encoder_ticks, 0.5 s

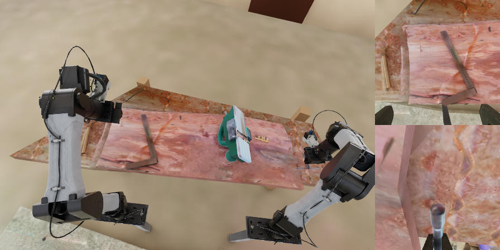R joints -32 112 80 -59 0 -39, 299 -497 34, -3 1 -100, 13 -99 -2, 10. L joints 13 76 99 -83 7 12, 277 356 312, 51 0 -86, -1 -100 -1, 92. Camera -98 45 872, 54 4 -84, 10 -99 2
1687,3325,2953,1379,2051,1604,10,2198,2915,3175,1103,2122,2189,92

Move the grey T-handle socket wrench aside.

1608,3475,3059,1429,2052,1488,0,2198,2915,3175,1103,2122,2189,92
